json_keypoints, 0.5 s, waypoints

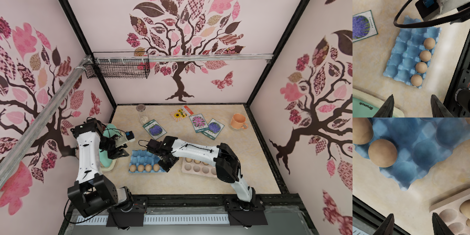R 176 87 100, 5 1 -100, 75 -66 3, 49. L 209 307 219, 17 -44 -88, -93 -36 1, 50. Camera -131 43 888, 64 0 -77, -1 -100 -1
{"right": {"points": [169.9, 85.2, 219.6, 149.9, 109.9, 98.8, 201.9, 64.1, 100.7]}, "left": {"points": [189.2, 360.0, 324.3, 176.7, 294.3, 218.8, 241.6, 319.5, 218.4]}}

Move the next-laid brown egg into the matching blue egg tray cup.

{"right": {"points": [153.3, -134.8, 227.6, 136.8, -102.7, 108.0, 191.6, -145.2, 109.1]}, "left": {"points": [189.3, 360.0, 324.3, 177.2, 294.3, 218.8, 241.3, 319.2, 218.4]}}
